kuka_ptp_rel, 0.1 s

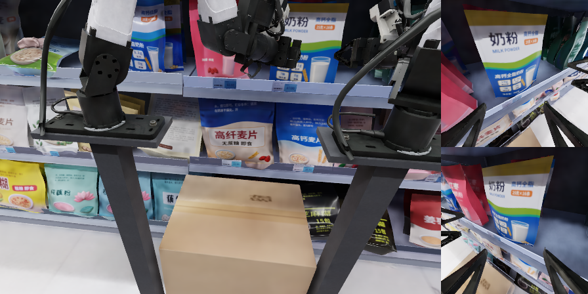R joints -26 97 14 57 -53 -16, 330 -259 131, 84 48 -25, 48 -87 -7, 88. L joints -53 114 36 60 -20 -8, 329 -80 128, 83 -50 -26, -50 -86 5, 88. Camera -362 3 282, 83 9 -56, 12 -99 1

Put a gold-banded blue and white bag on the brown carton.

R: PTP_REL {A1 0.03, A2 0.10, A3 0.02, A4 0.15, A5 -0.02, A6 -0.01}
R: GRIP(86.8)
L: PTP_REL {A1 0.00, A2 0.05, A3 0.08, A4 0.03, A5 0.01, A6 0.01}
L: GRIP(86.8)
